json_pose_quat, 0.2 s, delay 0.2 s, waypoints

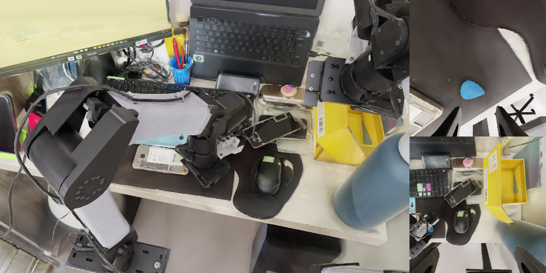R 269 -154 310, 47 0 -89, 2 -100 1, 92. L 210 65 34, -5 -4 -100, -63 -78 6, 41. Camera -119 -4 715, 54 12 -83, 21 -98 0
{"right": {"position": [0.269, -0.154, 0.310], "rotation": [0.001, 0.971, 0.009, 0.239], "gripper": 0.092}, "left": {"position": [0.210, 0.065, 0.034], "rotation": [0.025, 0.942, -0.334, -0.015], "gripper": 0.041}}

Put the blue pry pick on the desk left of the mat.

{"left": {"position": [0.222, 0.065, 0.035], "rotation": [-0.004, 0.948, -0.319, -0.003], "gripper": 0.042}}
